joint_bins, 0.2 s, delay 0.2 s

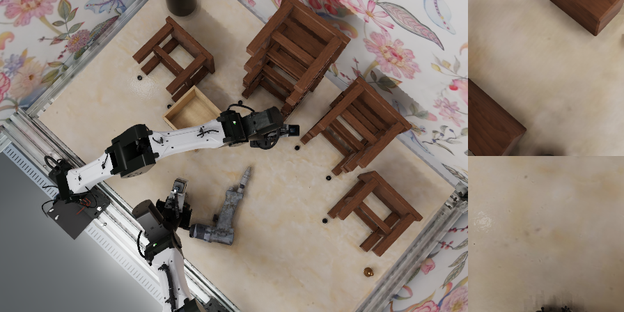R joints 74 107 55 -9 29 41, 191 58 14, 58 27 -77, 42 -91 0, 14. L joints -31 143 119 -32 0 21, 525 -12 21, 48 -28 -83, -73 -65 -20, 25. Camera 277 -71 1146, 10 8 -99, 67 -74 0

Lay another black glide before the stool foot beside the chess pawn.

124 116 128 113 130 132 22 128 121 125 125 128 128 68
